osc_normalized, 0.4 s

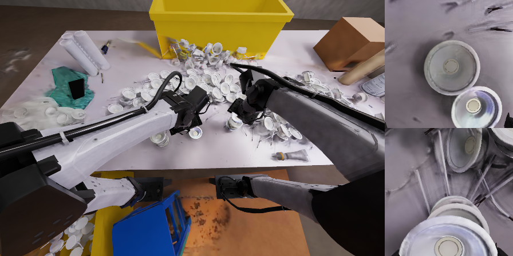R 309 -234 118, 26 -16 -95, -63 -78 -4, 68. L 276 23 99, 32 1 -95, 32 -94 9, 91. Camera 52 -1 557, 41 -2 -91, -3 -100 1

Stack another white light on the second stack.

[-0.003, 0.001, -0.004, 0.000, 0.000, 0.000, -0.33, 0.002, -0.004, 0.002, 0.000, 0.000, 0.000, -1.00]
